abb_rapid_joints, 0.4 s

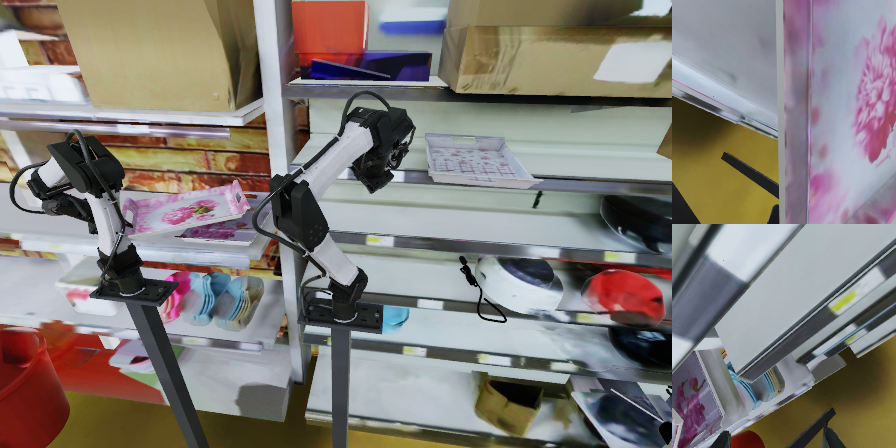R joints -36 57 82 -87 -30 14, 192 -343 504, 63 16 -76, -47 -70 -54, 43. L joints 71 77 49 -79 43 40, 155 412 321, 58 -42 -70, 39 -61 69, 3. Camera -628 -389 855, 85 14 -50, 16 -99 0
T_ROB_R: MoveAbsJ [-36.1,56.7,82.2,-87.1,-30.1,14.0], vmax, fine, tool0;
T_ROB_R: g_MoveTo 43.3;
T_ROB_L: MoveAbsJ [71.5,76.9,48.9,-79.3,43.2,40.0], vmax, fine, tool0;
T_ROB_L: g_MoveTo 3.0;

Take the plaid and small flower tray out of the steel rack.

T_ROB_R: MoveAbsJ [-49.6,61.5,89.5,-88.4,-21.3,22.4], vmax, fine, tool0;
T_ROB_R: g_MoveTo 42.5;
T_ROB_L: MoveAbsJ [69.0,58.9,42.8,-65.7,51.5,1.9], vmax, fine, tool0;
T_ROB_L: g_MoveTo 0.0;
